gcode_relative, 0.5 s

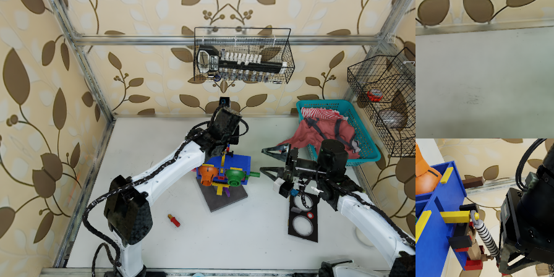R 295 -109 272, 32 94 -12, 26 4 96, 73. L 444 5 259, 80 -18 -58, -16 -98 9, 15. Camera -120 54 893, 63 2 -78, 1 -100 -2

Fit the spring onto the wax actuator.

T1 G91 G1 X0.0 Y0.0 Z0.0 A0.0 B0.0 C0.0 S72.2
T2 G91 G1 X0.1 Y0.0 Z-5.4 A0.8 B4.7 C0.3 S0.0
